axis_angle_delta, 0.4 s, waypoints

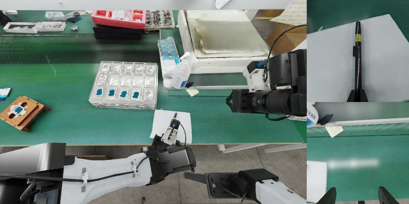R 259 -297 183, 48 -2 -88, -4 -100 0, 58. L 180 -73 18, 66 -26 -71, -38 -92 -2, 8. Camera 57 -4 565, 47 -1 -88, -1 -100 0

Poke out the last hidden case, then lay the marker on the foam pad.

right position: 0.0 0.0 0.1; rotation: 0.88 -0.36 -0.32 0.2; gripper: 5.8
left position: -0.3 0.1 -0.3; rotation: 0.09 -1.00 0.01 0.5; gripper: 2.4
